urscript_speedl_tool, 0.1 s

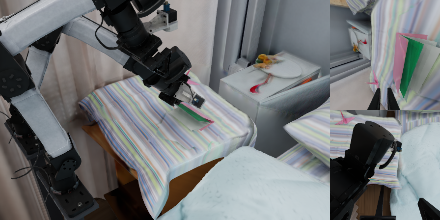R -30 406 719, 35 89 30, 63 1 -77, 95. L 74 610 881, 55 68 48, -50 74 -45, 12. Camera 716, 0 61 80, 100 0 0

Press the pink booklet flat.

speedl(in_tool([0.000, 0.000, 0.000, 0.00, 0.00, 0.00]), a=5) # right
rq_move(0) # right
speedl(in_tool([0.000, 0.000, 0.000, 0.00, 0.00, 0.00]), a=5) # left
rq_move(220) # left
